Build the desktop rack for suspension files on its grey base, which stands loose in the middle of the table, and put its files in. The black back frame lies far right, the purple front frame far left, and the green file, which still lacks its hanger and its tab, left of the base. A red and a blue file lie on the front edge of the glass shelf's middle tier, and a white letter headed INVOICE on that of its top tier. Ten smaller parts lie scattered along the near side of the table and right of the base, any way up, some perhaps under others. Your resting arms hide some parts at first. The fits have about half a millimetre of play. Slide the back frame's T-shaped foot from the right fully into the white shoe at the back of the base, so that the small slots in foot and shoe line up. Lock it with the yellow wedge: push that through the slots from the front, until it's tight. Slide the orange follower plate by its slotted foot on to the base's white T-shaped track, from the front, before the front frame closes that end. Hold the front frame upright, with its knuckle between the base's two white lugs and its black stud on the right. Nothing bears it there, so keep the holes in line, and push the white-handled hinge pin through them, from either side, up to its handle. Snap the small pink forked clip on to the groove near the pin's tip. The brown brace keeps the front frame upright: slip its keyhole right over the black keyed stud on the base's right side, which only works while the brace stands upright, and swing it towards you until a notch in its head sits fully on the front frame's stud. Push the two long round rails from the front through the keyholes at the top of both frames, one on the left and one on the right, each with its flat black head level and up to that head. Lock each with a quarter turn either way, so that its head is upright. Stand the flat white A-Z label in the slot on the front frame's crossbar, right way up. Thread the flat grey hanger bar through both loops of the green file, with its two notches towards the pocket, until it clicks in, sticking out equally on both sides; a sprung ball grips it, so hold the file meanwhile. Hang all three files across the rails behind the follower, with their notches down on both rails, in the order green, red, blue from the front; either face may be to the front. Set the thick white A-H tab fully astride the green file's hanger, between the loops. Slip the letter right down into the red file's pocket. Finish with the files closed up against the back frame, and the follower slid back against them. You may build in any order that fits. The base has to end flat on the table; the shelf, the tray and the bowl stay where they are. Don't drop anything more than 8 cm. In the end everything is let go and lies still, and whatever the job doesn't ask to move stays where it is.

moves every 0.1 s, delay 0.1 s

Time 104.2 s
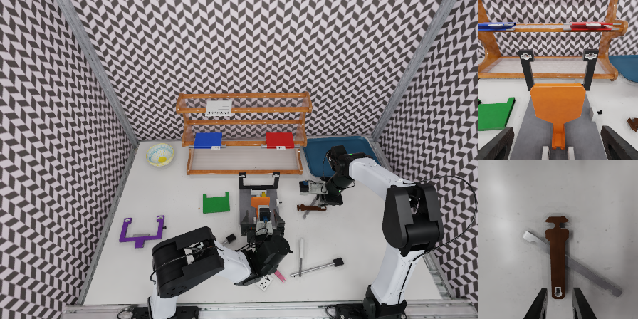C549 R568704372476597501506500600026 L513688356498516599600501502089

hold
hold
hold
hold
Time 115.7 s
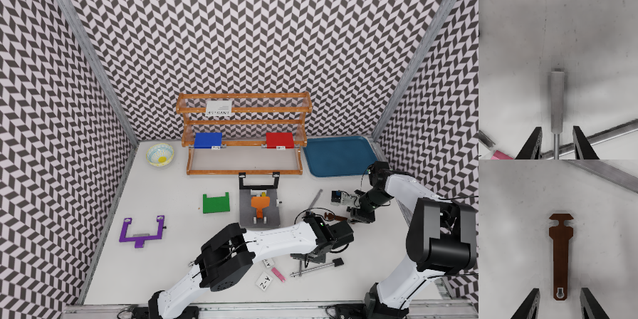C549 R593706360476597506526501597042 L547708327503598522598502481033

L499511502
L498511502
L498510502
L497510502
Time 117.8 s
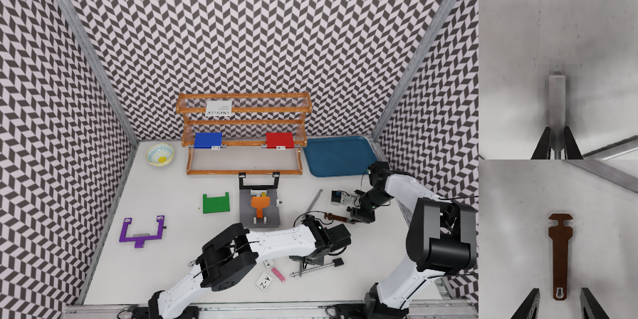C549 R593706360476597506526501597042 L547712328503597522598502479013

L500499500500500500487
L500494500
L500489500
L500480500
L502470500
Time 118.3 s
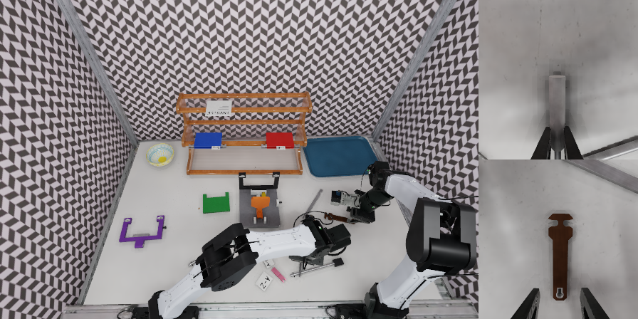C549 R593706360476597506526501597042 L546712327502598522598503478014

L501470501501504497490
L499474501501508496490
L493477500502513495490
L492475502503516492490
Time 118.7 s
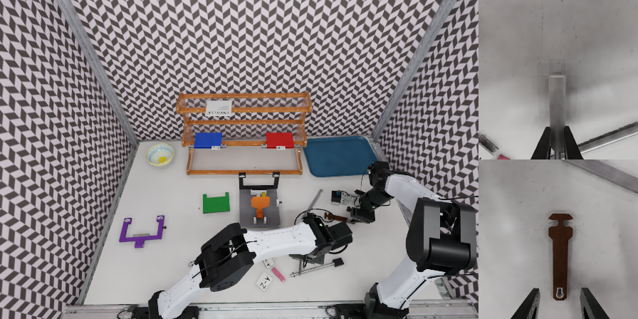C549 R593706360476597506526501597042 L546709327502598522596504474014

L488472503504520489490
L486471504504523488490
L479475502503524489490
L476479500502524491490
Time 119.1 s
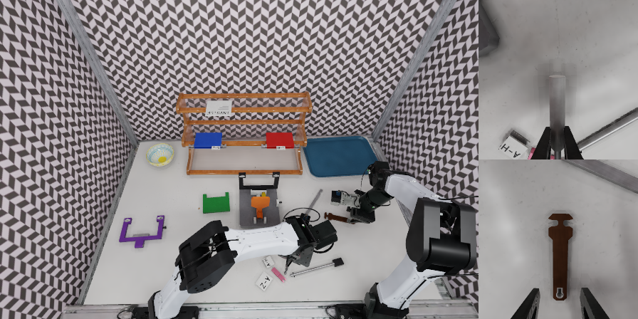C549 R593706360476597506526501597042 L536705327507597523590503457013

L482483499502520492490
L481486498502520493490
L478488497501520494490
L476489496501519495490
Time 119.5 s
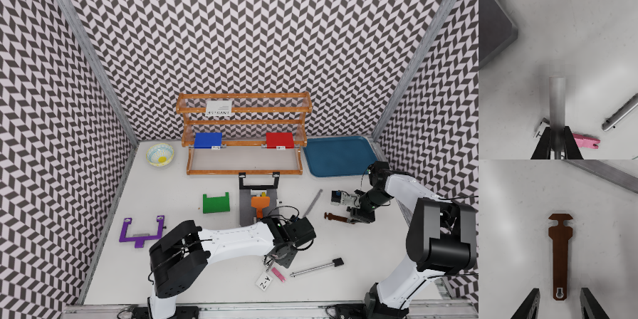C549 R593706360476597506526501597042 L525704326512597521580503441014

L474489497501520495490
L474491496501521494490
L475492495500519494490
L475494495500521494490
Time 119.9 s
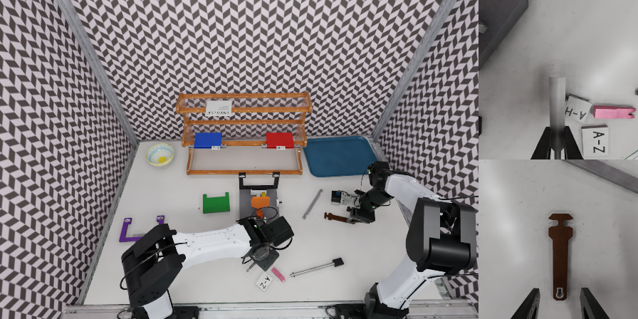C549 R593706360476597506526501597042 L511705324514597518569504428014

L475495495501523494490
L482495496501520494490
L483497496501522494490
L486498497501524493490
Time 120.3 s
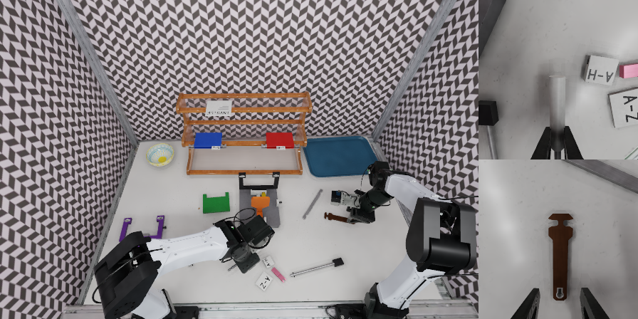C549 R593706360476597506526501597042 L500706323516598515555504417014

L490498497501520493490
L493498496500520494490
L498498496500520493490
L496500495499519494490
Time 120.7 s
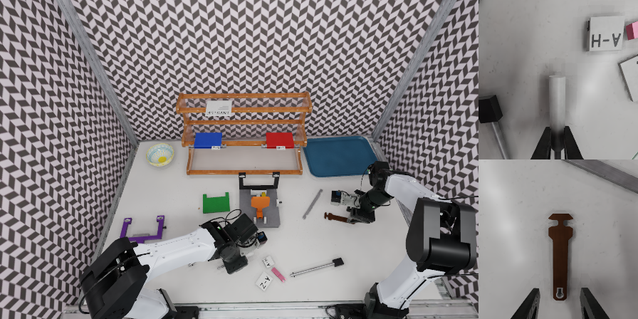C549 R593706360476597506526501597042 L493708322518598511540503408014

L499498496500514494490
L506499497500510493490
L510500498500506493490
L510500499500503493490
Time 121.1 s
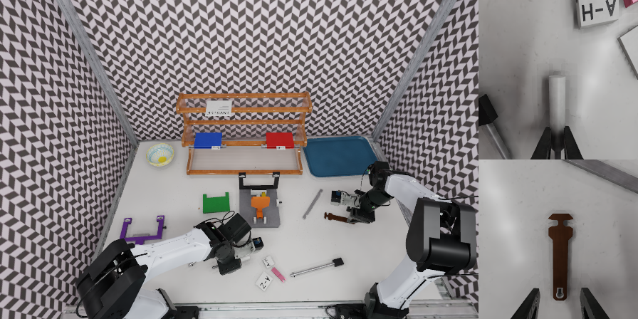C549 R593706360476597506526501597042 L490710321519598508528502404014

L510501500500502493490
L510503500500501494490
L510502500499501494490
L510501500499501494490
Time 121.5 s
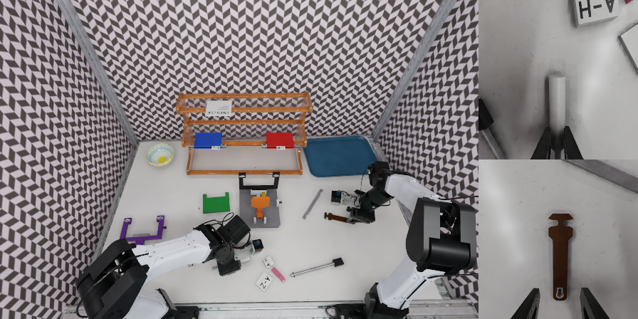C549 R593706360476597506526501597042 L490712321520598508527503404014

L509501500499501494490
L509501500499501495490
L508502499498501495490
L507501499498501496490
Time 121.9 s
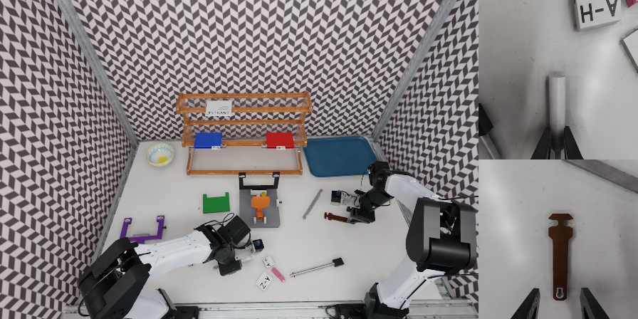C549 R593706360476597506526501597042 L491713322522597509527503404014

L505501498498501496490
L504501497498501497490
L504501497498500497490
L504501497498500497490
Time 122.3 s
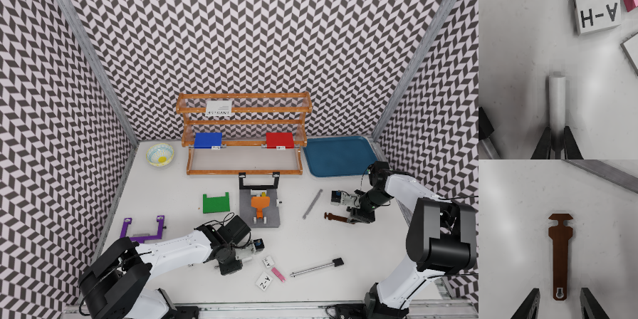C549 R593706360476597506526501597042 L491713322523597509526503404014

L503501497498500497490
L502500497
L501500497
L501500497
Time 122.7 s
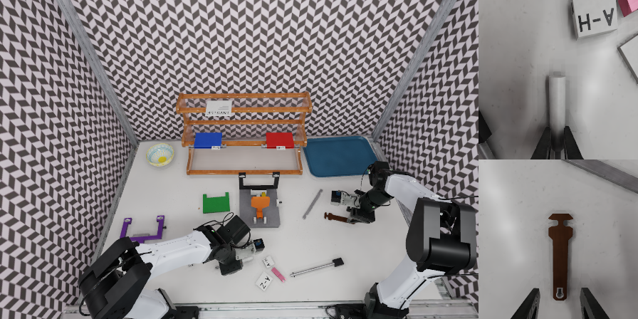C549 R593706360476597506526501597042 L492713322525596509526502404014

L500500498
hold
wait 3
R486500496500497503484 L500500500500500500525
R471500492501495505484 L500500501500500500525
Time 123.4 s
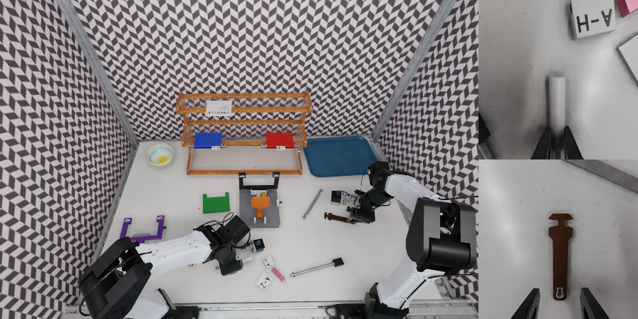C549 R593706360476597506526501597035 L492713321525596508526501403017

R459500487501493508491 L501500502501500500521
R450498486503492510500 L502495505
R449493489505493511500 L502492506
R452491493507495512500 L502490506
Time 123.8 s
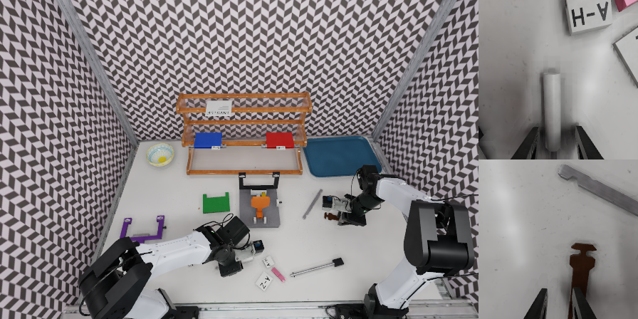C549 R581708356469595502516503599026 L492714320525597506526500403038

R451492493506495512500 L503486506
R451493491505495513500 L503482507503500499500
R449492491505494513500 L505479508503500498500
R449491490505494513500 L507477510504500497500
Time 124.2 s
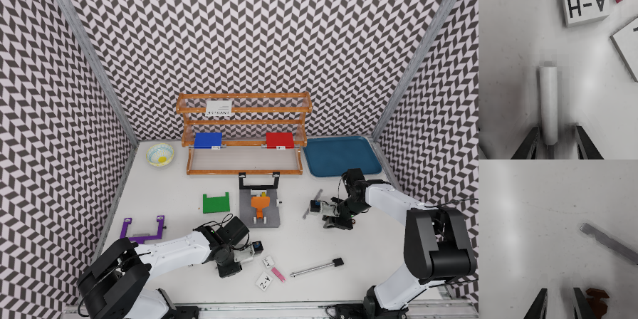C549 R569708353462592503510501600026 L491713319523597505526498403038

R449490490505494514500 L507476510504499497500
R450491489505495514500 L506476510504499498500
R464492493504497511500 L505480510504499498500
R464491492503497511500 L502483511504497499500
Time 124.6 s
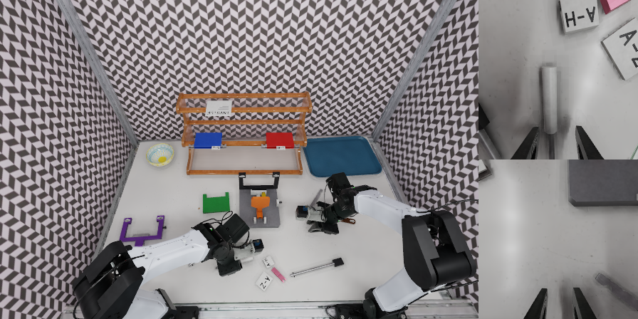C549 R555707349453588502502499600026 L491709319524597505526498403038

R460489492504496512500 L498485511503494500500
R452489487503494513500 L496484512502492500500
R464490490503496511500 L498484513503493499500
R465489492503497512500 L495483514502491500500
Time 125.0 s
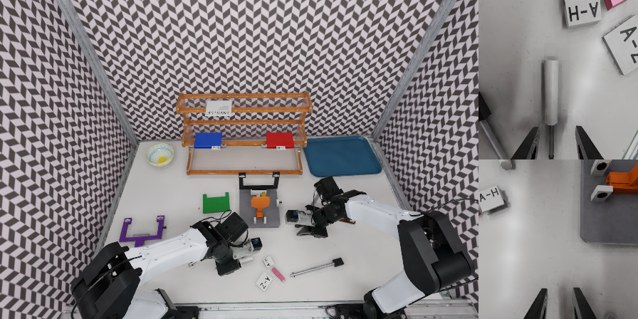C549 R543706346446584500496497600026 L489708319522597503529497404038

R462489490503496513500 L492483515502489500500
R453488485503494514500 L488482516501487501500
R464488489502495512500 L492484514502490500500
R464488490502496512500 L488485514501490501500
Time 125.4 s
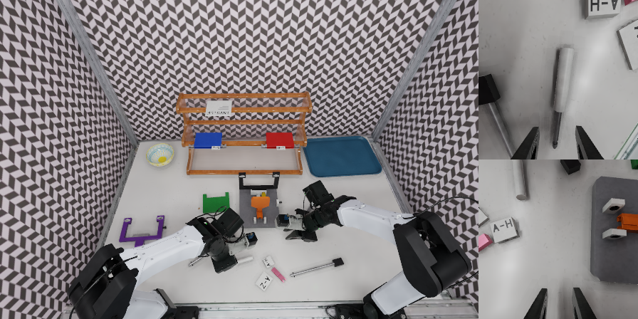C549 R533706342440580498491496599026 L485706321520598503538495408038

R462489489502495512500 L483485515500488502500
R454490483501493513500 L477483517500485502500
R465492487500495511500 L485484515501489501500
R466494487499496511500 L482485514501489501500
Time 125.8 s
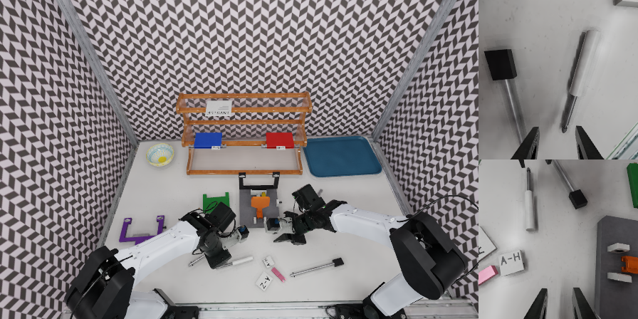C549 R522703338433574495485493599026 L479705323517598502549493413038

R464494486499495511500 L477486515500489502500
R455494480499493513500 L470485517499486503500
R466494485499495510500 L480486515501491502500
R471498481496495507500 L478486514500492503500
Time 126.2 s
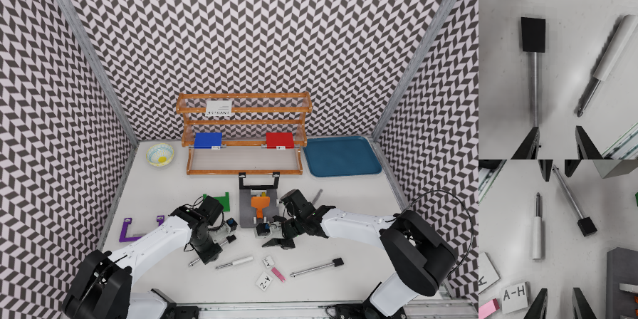C549 R512703334428569491480492598026 L471704326515599500561491422038

R474502475493495504500 L472487515500491503500
R470507466489493503500 L464487519499488504500
R477503475492495503500 L460489519498488505500
R484496489496498504500 L459491518497489505500
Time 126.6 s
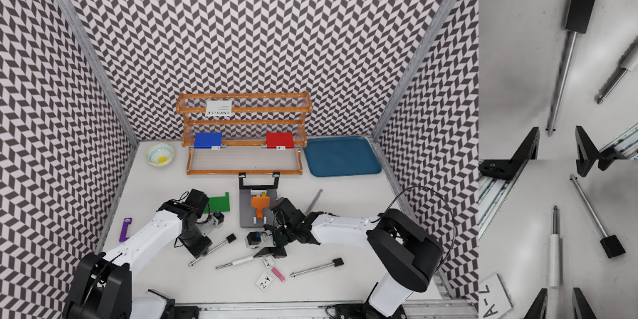C549 R505707326429568481475500597026 L462702329513599498572489431038

R490489499499499506500 L458493516497490506500
R491489501500499506500 L456493516497490506500
R491489500500499505500 L455493516497490507500
R492490501501499505500 L454493517496490507500
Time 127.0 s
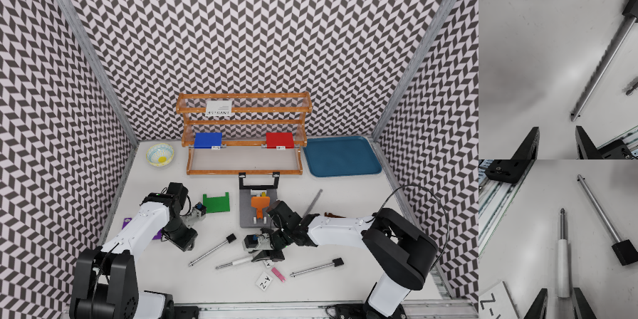C549 R504707324429567479474503597026 L449702333511599494582487445038

R493491501501499504500 L453494517496491508500
R495494499501499503500 L452495516496491508500
R497496499 L452495515496491508500
R498497499 L451496514495491508500
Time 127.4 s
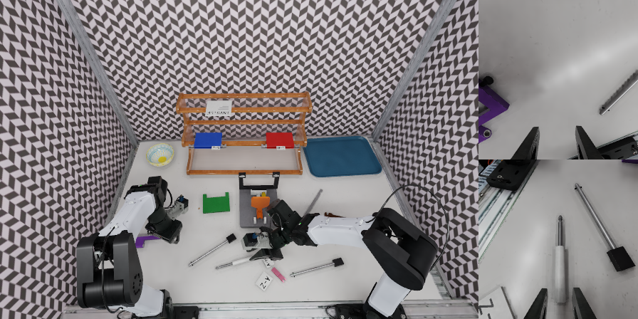C549 R502705324427565479474502596026 L436702337509599491590488458038

L450496514495490508500
L451497513494490508500
L450497512494490508500
L450497512494490508500
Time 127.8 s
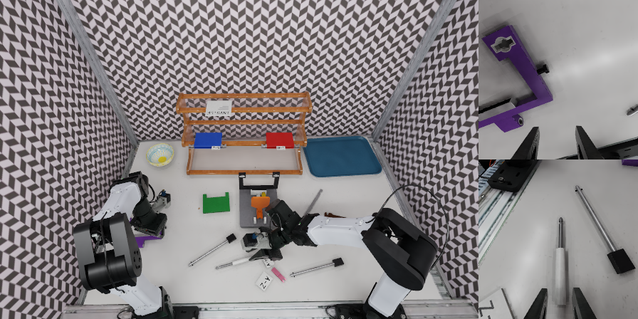C549 R502705324427565479473501596026 L422702342507599487595489472038

L450497511493490508500
L450498510493489507500
L451498508492488507500
L455499506492489507500
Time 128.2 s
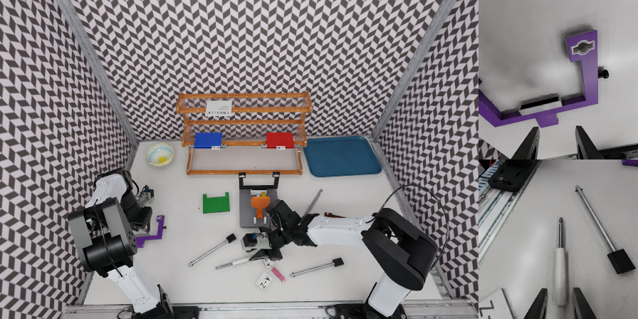C549 R502705324427565479473501596026 L408703346506598483599492485038

L466498503493491506500
L471497501494493506500
L474497499494493506500
L473497500494493506500
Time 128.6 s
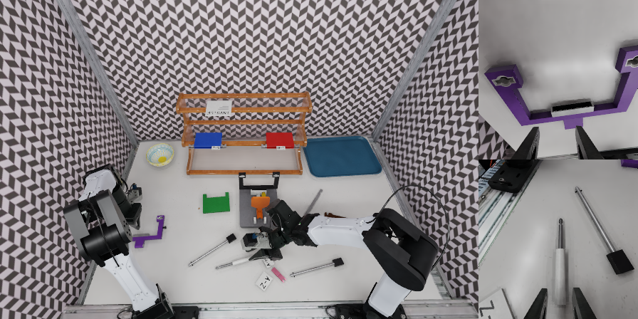C549 R502705324427565479473501596026 L399704349505598480600494495038

L475498500494493505500
L479498499494495505500
L482497498495495504500
L483497498495496504500
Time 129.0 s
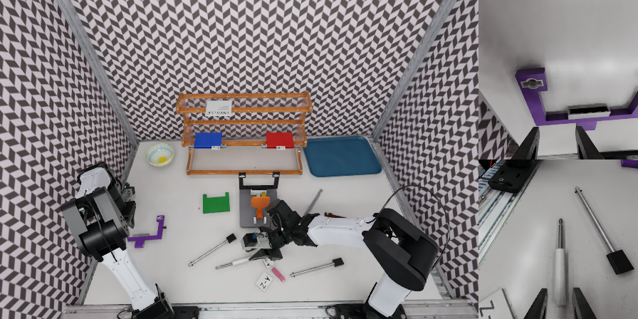C549 R502705324427565479473501596026 L394705350505597477600495502038

L482497498495496504500
L482497499495496505500
L484497498495497504500
L487497497496498504500
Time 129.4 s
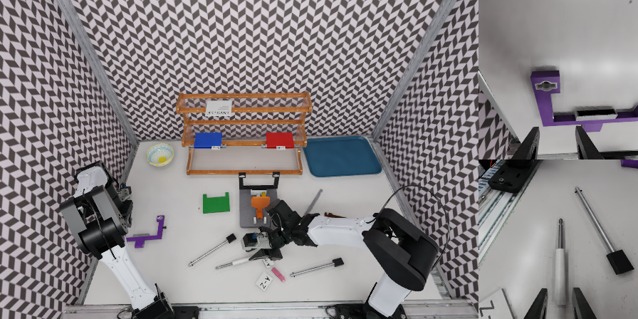C549 R502705324427565479473501596026 L391705351505597476600496505038

L490497496496499504500
L491497495496499504500
L491497496497499504500
L492497496497499503500
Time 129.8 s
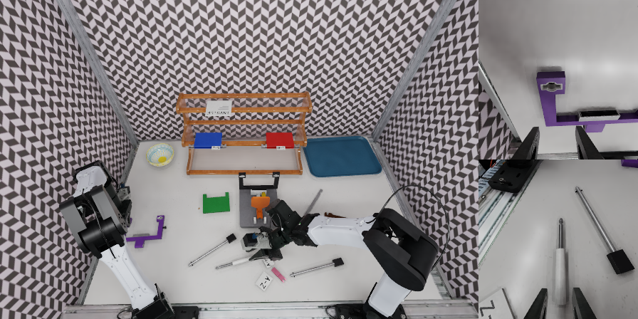C549 R502705324427565479473501596026 L390705351505597476600497507038

L493497497497500503500
L494498498
L497499498
hold
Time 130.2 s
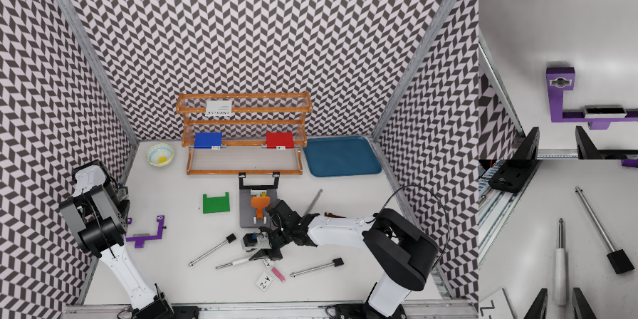C549 R502705324427565479473501596026 L388705350502596473600500507038

hold
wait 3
R500507500 L500507501
R500513500 L500513501
R499517500500501500500 L500517501
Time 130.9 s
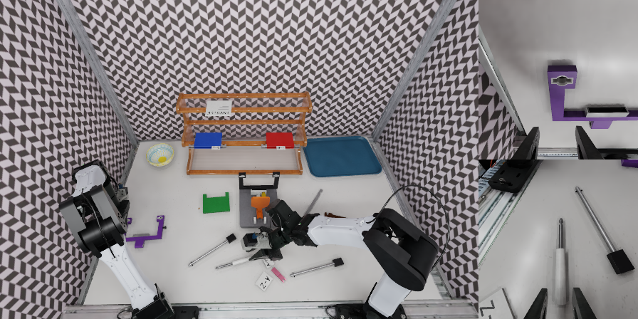C549 R502704324426564479473501596026 L388705350502596472600500507038

R500521499 L501519500
R503524497 L501516499
R504524496497501498500 L501514500
R504523497497501498500 L500514501
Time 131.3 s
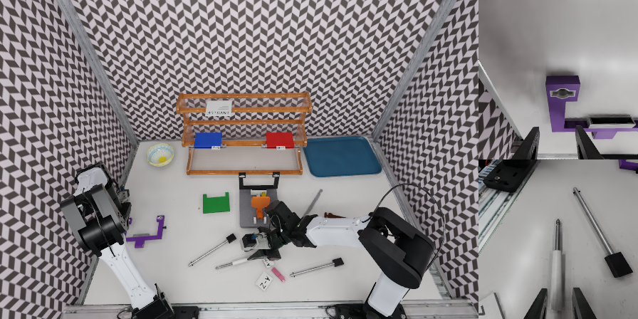C549 R501706325425564480473498596026 L388709350502596472600500507038

R504520497498501498500 L501512500
R504520496497501498500 L501512500
R505519496497501498500 L501510499
R505519496497501497500 L501510499
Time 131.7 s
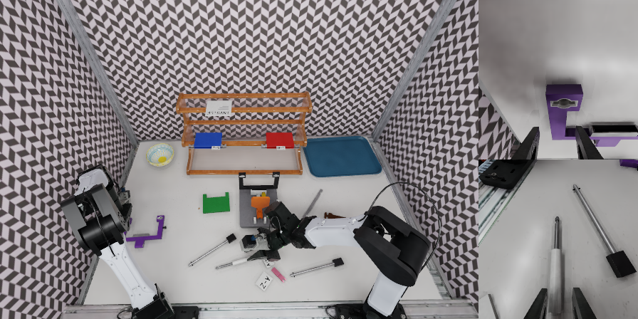C549 R500708325425563481474498596026 L388711350502596473600500507038

R506519495497501497500 L502510499
R506518495497501497500 L502508499
R506517495497501497500 L502507499
R505517495497501497500 L502506499
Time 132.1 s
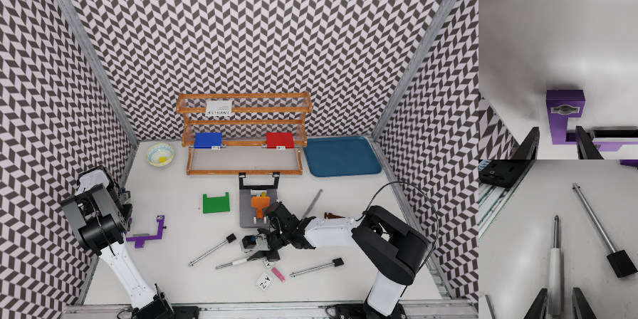C549 R500709325425563481474498596026 L387712350502596473600500507038

R505516495497501497500 L502505499
R506516495497501497500 L502505498
R506514496497501497500 L502504499
R503507498 L501503499
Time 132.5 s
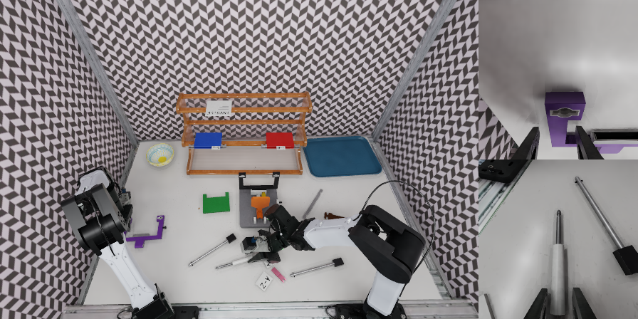C549 R501712324426564480474500597026 L388713350502596473600500507038

hold
hold
hold
hold
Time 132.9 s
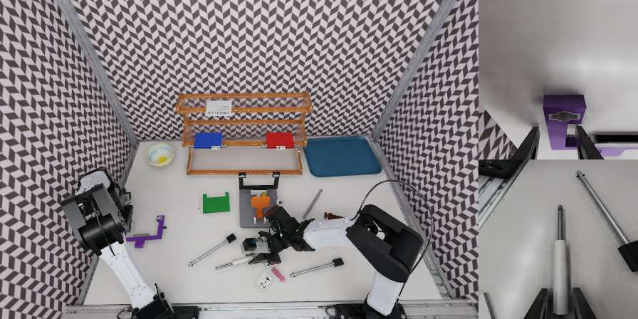C549 R501713324426564480475501597026 L388713350502596473600500507038

hold
R500500500500500500474 L501500500500500500462
R500500500500500500474 L500500501500500500462
R500495500500500500488 L500495501500500500484
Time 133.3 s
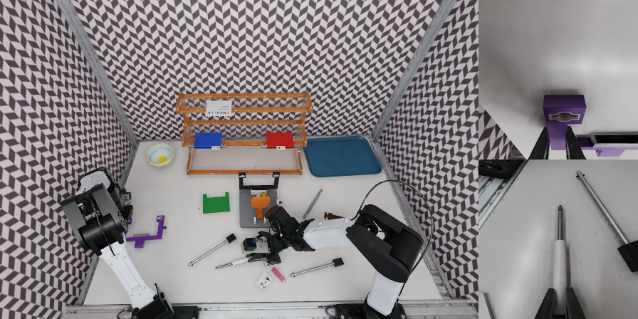C549 R501713324426564480475501597013 L388713350502596473600500507016

R500490499500500500488 L500490501500500500485
R500480499500500500488 L500480501500500500485
R500470499 L500471501500500500485
R509464506502501501490 L500472504505501502490
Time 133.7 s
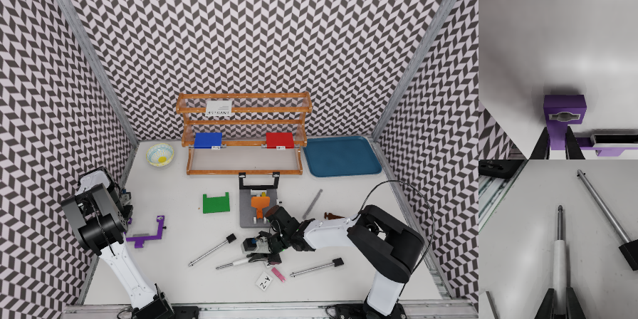C549 R502712323427565480475502597013 L388712350502596472600500507016

R515462513504501503490 L500478506510501503490
R527469519507503504490 L502480508515502504490
R535476522508503505490 L503481513519503505490
R532483515507501504490 L501482516518503505490
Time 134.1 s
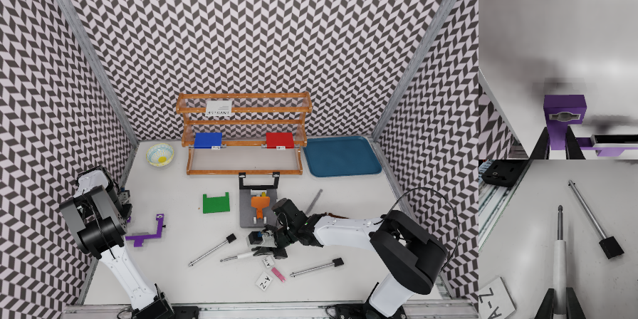C549 R507704328426565485479498598013 L389709349500597477600501507016

R533488512508500505490 L500483520519503506490
R533489514510500505490 L500483522520503506490
R536489516512500506490 L502483523521504506490
R525487513510499506490 L500482522518504505490
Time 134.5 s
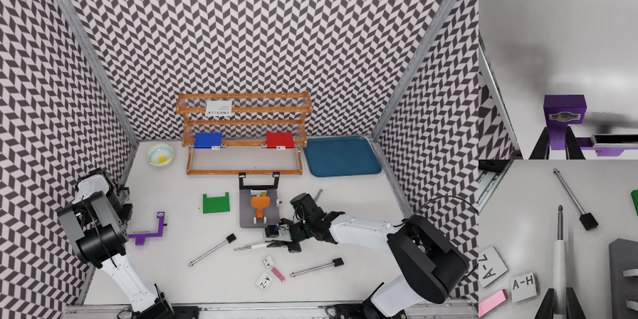C549 R519703334424565495485490598013 L389708351496599490600504506016

R523488513511498506490 L504480521519504505490
R526489514512499506490 L509480518519504505490
R532490517514500506490 L514478515521505505490
R524489515513500506490 L510477518518505504490
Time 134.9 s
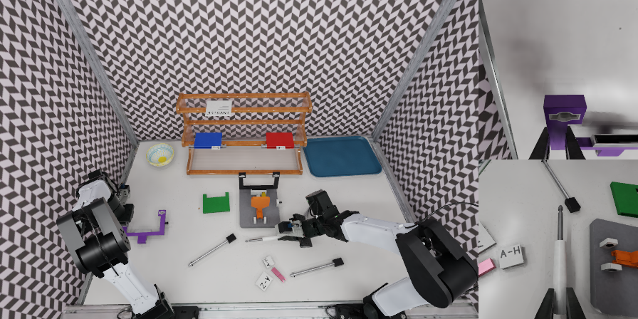C549 R529703340423564504489482598013 L391706352493600502600507505016

R522488516515499505490 L512476519520505504490
R524489518516499505490 L517477519521505504490
R529490521517500505490 L524477514522505504490
R530488528521501504490 L531471516525505504490
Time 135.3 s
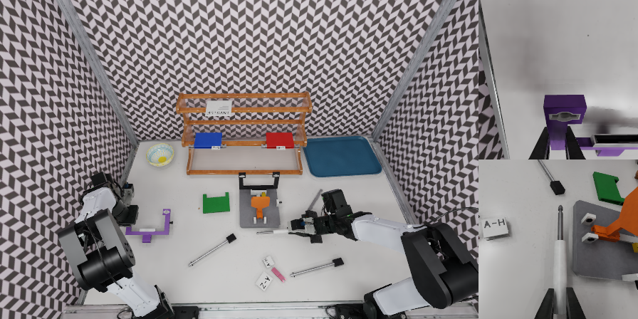C549 R539704346423562514495471596013 L397704353491599515600509503016

R525486530524500504490 L533468519529504504490
R516486524521498504490 L526471520525503503490
R517497516514499502490 L528471520525503502490
R519509509507500501490 L531471521526502502490
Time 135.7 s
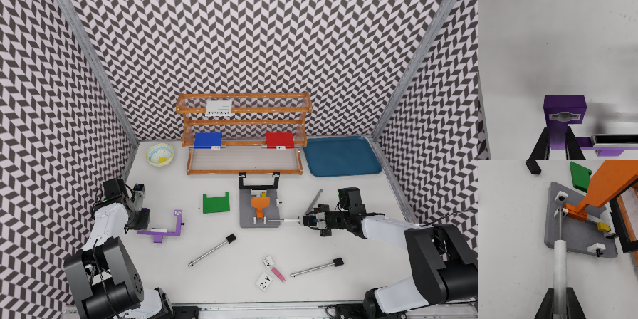C549 R548702355423557529499454589013 L408699353490594532599511499016

R520515505502501500490 L532473517525502502490
R509510502 L535469517525502501490
R497501501503497502490 L534468518526501501490
R492497500503497502490 L535469517525500501490
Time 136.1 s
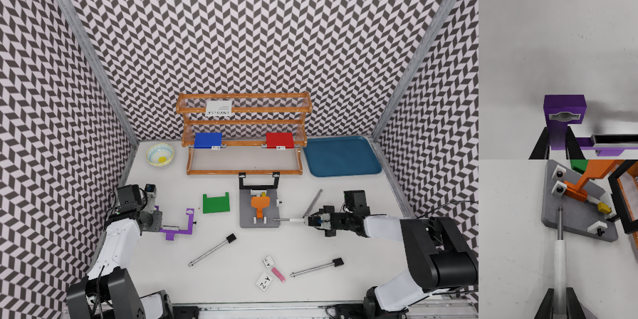C549 R554708357425558532502453588013 L421696353491587549599513496016

R489497499503497502490 L537469515525500501490
R488499498501497502490 L537468516525498501490
R490500499 L532468515524497500490
R494499501 L532467515524496499490
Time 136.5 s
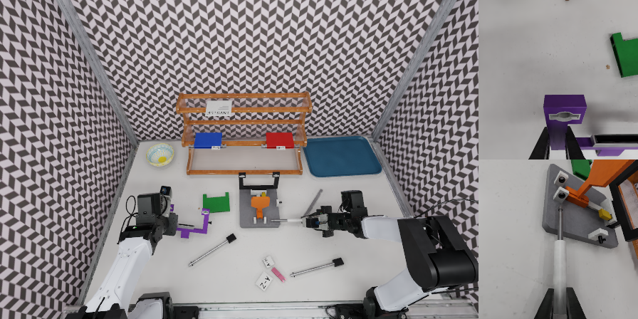C549 R551708357424557531499451587013 L434693353494579561599514492016

R497498501 L532465516525495499490
R498498501 L527467516523495498490
R499498500 L529465516524495497490
R499498500 L529462517525494496490
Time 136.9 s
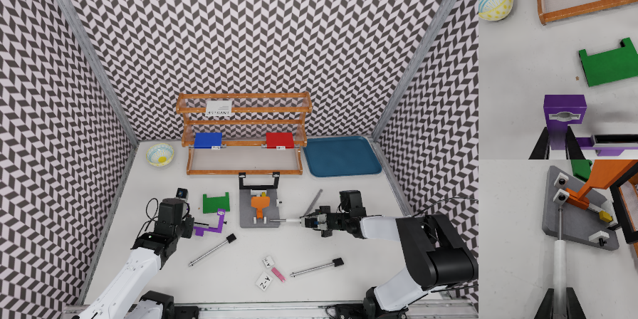C549 R550708357424557531500451587013 L446691354495571570598517490016

L528462516524494496490
R499498500 L531461516525494494490
L532461515524493493490
R499498500 L533463514523493493490
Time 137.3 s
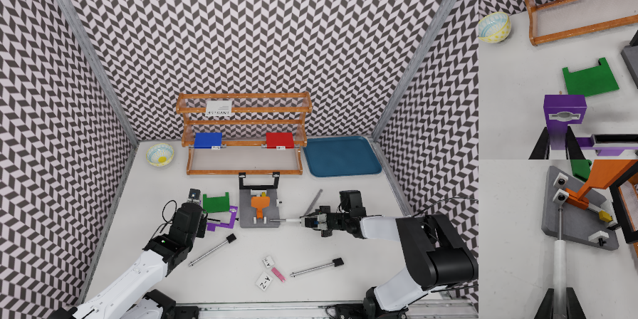C549 R550708357424557531500451587013 L457686355496561579598519491016

L537463512523494492490
L537462512524493491490
L540460512524493490490
L527461512520493490490
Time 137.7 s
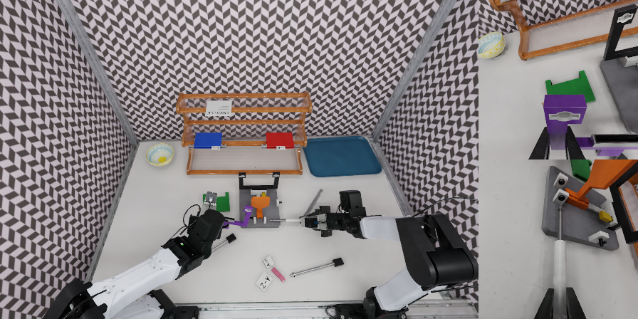C549 R550708357424557531500451587013 L470685355497551586597521491016

L528460512519493491490
L534459511520493491490
L540463509519495492490
L541467507518496493490
